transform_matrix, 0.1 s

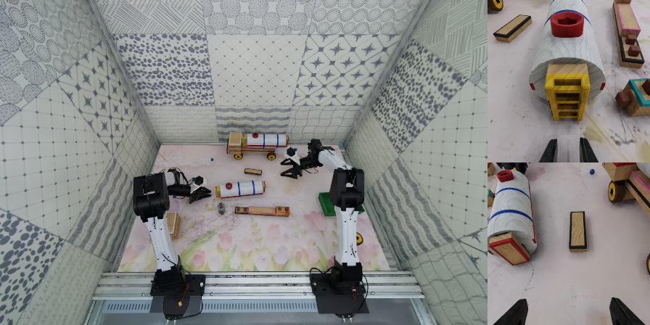R 501 -153 82, 9 87 -48, 99 -14 -8, 69. L 389 229 29, 11 -90 -42, -99 -12 0, 19. Camera -112 59 894, 63 -1 -78, -1 -100 0
right matrix: 0.142 0.986 0.085 0.501 0.471 -0.143 0.870 -0.153 0.871 -0.083 -0.485 0.082; gripper: 0.069
left matrix: 0.054 -0.993 0.105 0.389 -0.418 -0.118 -0.901 0.229 0.907 0.004 -0.421 0.029; gripper: 0.019

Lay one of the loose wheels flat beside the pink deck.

right matrix: 0.283 0.925 0.254 0.528 0.497 -0.367 0.786 -0.185 0.820 -0.096 -0.564 0.103; gripper: 0.070
left matrix: 0.057 -0.993 0.105 0.389 -0.418 -0.119 -0.901 0.229 0.907 0.008 -0.422 0.029
